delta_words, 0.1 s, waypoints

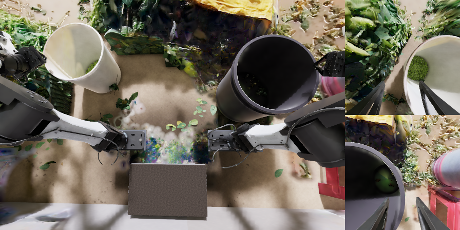R 457 504 231, 1 92 40, 100 1 -3, 54. L -552 564 296, -20 86 47, 86 -7 51, 70. Camera 864, -5 99 15, 100 5 0

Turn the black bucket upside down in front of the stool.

R down 3 near 1 tipaway 0 close 2 L tipaway 0 open 1
